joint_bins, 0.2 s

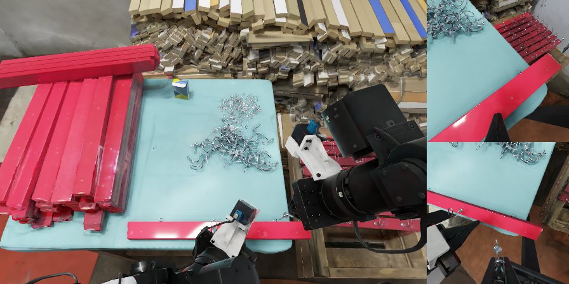R joints 19 62 51 -70 -14 7, 164 -130 147, 7 29 -95, 23 -94 -27, 11. L joints -77 81 19 16 -25 -34, 137 -49 42, 56 -51 -66, -59 -80 12, 0. Camera 56 5 569, 48 1 -88, 1 -100 0

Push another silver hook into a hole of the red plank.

142 117 101 139 153 156 0 128 148 124 152 127 127 0
